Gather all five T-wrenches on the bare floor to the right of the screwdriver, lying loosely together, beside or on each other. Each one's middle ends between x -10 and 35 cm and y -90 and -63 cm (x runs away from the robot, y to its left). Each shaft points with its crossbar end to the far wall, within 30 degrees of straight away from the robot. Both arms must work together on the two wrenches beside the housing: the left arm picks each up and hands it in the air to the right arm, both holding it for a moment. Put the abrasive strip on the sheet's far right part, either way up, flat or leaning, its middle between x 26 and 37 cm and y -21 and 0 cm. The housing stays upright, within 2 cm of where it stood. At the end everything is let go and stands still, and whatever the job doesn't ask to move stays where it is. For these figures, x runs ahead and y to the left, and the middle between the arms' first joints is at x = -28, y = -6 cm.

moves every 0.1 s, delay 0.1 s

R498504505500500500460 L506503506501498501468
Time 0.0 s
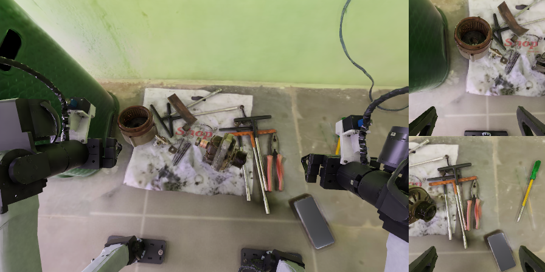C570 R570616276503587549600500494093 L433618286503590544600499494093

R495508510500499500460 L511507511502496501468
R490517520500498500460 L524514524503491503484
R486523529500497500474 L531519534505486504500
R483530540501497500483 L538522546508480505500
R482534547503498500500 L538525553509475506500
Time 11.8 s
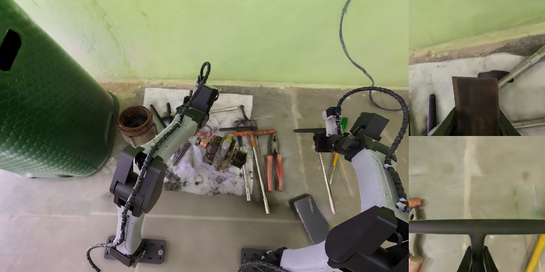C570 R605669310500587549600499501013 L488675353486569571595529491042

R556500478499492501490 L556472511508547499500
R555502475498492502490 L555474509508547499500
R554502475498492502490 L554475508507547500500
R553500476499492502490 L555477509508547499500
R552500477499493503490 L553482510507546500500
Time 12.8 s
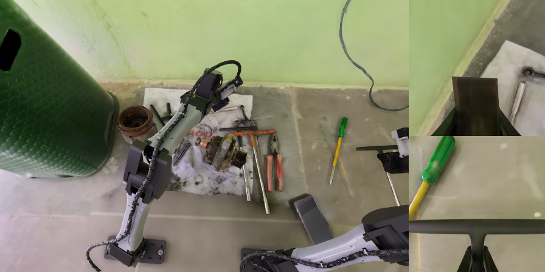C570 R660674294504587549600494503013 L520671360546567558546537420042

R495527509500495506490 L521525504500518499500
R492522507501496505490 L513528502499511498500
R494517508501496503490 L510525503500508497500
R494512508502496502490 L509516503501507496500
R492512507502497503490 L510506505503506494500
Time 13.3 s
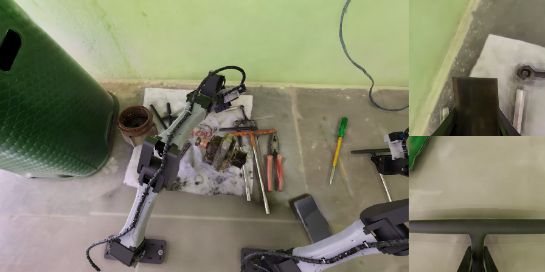C570 R663686295501588547600497505013 L524685361551572548532536412042

R491508506501497503490 L510496506504506493500
R489505505501497504490 L510493506504505493500
R488503505501497504490 L509493505504505494500
R488503504501497504490 L508493505503505494500
R488502504501497504490 L508493505503505494500
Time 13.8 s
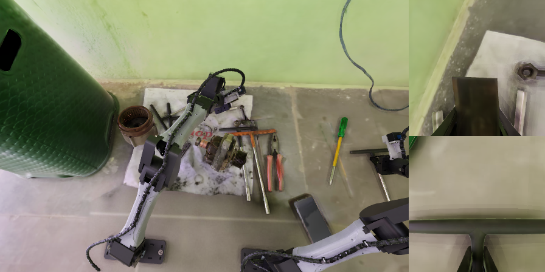C570 R664687295502588548600496505013 L524685361552571548532536413042

R487503504501497505490 L508493504503505494500
R488502503500497505490 L507494504503504495500
R489502502500498504490 L504494503502503496500
R492502502500498503490 L502496502501502498500
R496500501 L501498501
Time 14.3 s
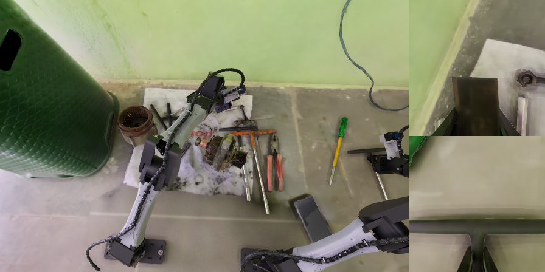C570 R661688296498588547600498507013 L526684362557567548531537412042

R498500500
hold
L500502499
L499502499
L499502499
L499502499
L499502499
L499502499
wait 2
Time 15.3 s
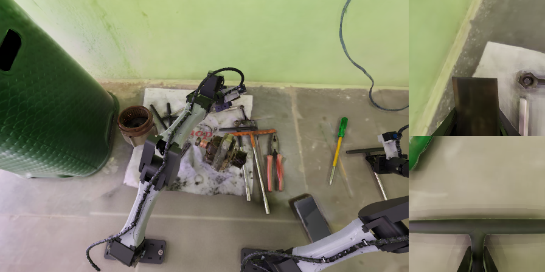C570 R660688296497588547600499508013 L527683363558567548530537412042

hold
hold
R501499501501501500516 L500500500501500500514
R501499501501501500516 L500500500501500500510
R501499501500500500514 L500500500501500500506
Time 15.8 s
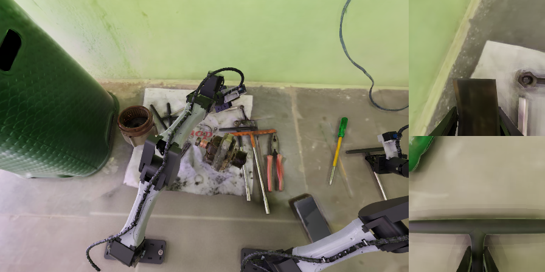C570 R660688297496587549600500508020 L527684362557567547530536412049

R502502497
R502504495496501499500
R499509493496501500500
R498510493496501501500
R497501490496501501500 L499494498
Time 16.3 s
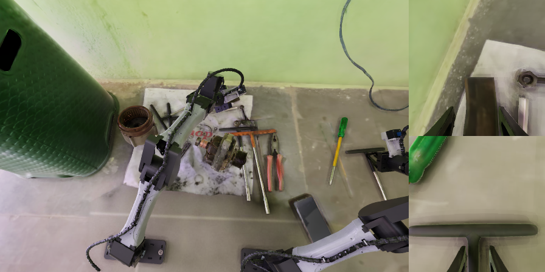C570 R661686298497586551600499508027 L526685362557567547530536412052

R497487489497501500500 L499488497
R487467488 L498478492
R479448486 L496469487
R457442492499500499500 L489458483498499501476
R440440501 L485446482498498501476
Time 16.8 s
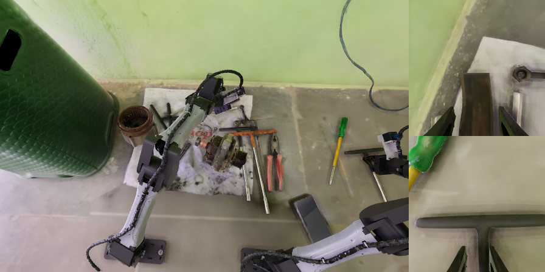C570 R655682293494588547600503507027 L525684359556568546530535411040

R426451509501499497500 L473444483496495502487
R424463518502498497500 L461450485493493504500
R428472519503500497500 L449462486490491506500
R432476515503502497500 L442474486486489507500
R432478514503503496500 L440483482484489508500
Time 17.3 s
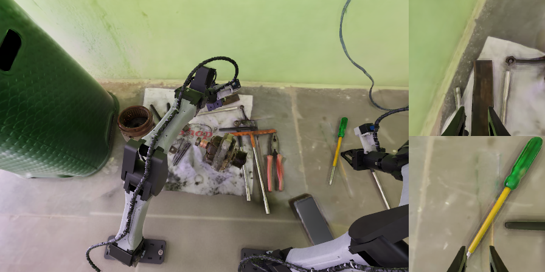C570 R620672296488589543599508512027 L512668356550573546535532412028

R433477516503503496500 L442486479484489508500
R432480517504503496500 L446487478485490508500
R432484516504504497500 L447486478485490507500
R431488514504504497500 L450488479486491506500
R432489515504505498500 L453489480487491506500
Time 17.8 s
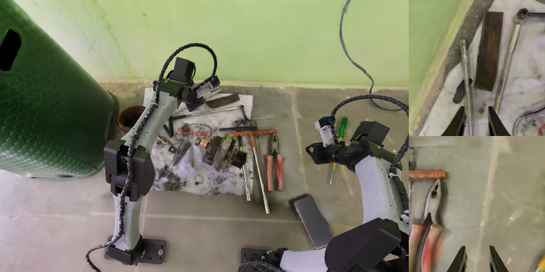C570 R591670300487590541599508515027 L493669351538585538542520412028

R434490516504505498500 L459487483490492505500
R437492516505506498500 L464485485492493505500
R445493515505506498500 L469483487493495504500
R451493514505506499500 L472483488494495504500
R463490514506507499500 L476482490496496503500
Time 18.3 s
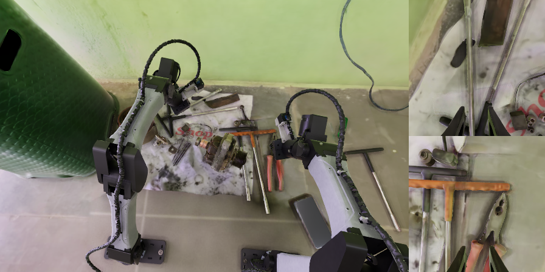C570 R561672304485591538598509517027 L478673347529591528550511414028

R470490513506506499500 L480485490496497503500
R481491510506506499500 L485485490497498502500
R487492508505505499500 L488484491498498501500
R495492506505504499500 L492483493
R500492505505503499500 L495483494
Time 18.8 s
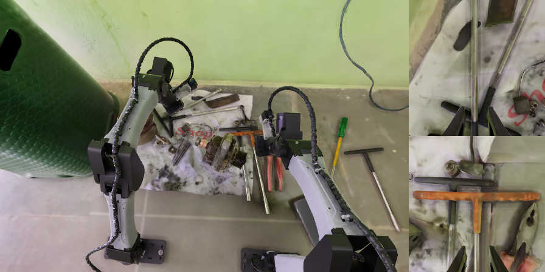C570 R548672306487591540599509513027 L472673346525593525553508415028

R502492505504502498500 L496482494
R502492505504501498500 L496482494
R502492505504501498500 L497482494
R501492504504501499500 L497483496
R501492504504500499500 L498486498
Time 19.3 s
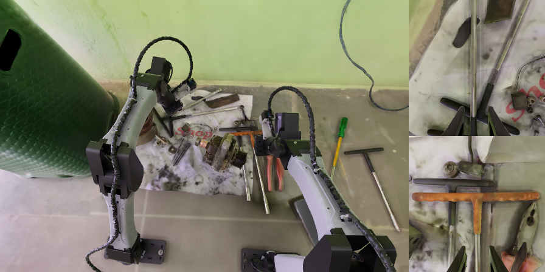C570 R549672306488591540599508512027 L472672345525594524553508415028

R500492504504500499500 L499492500
R500493502503500499500 L500498501
R499494501
R500497500 L500502501
L500503501
